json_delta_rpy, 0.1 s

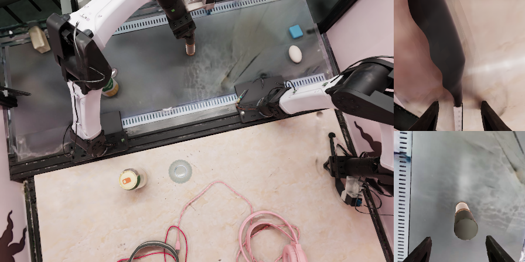R -290 83 142, -2 29 -96, 99 12 2, 66. L 260 476 15, 0 0 -100, -24 -97 0, 52. Camera 147 13 761, -16 4 -99, 23 97 0

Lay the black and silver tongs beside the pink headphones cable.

{"right": {"grip": 0.70}}
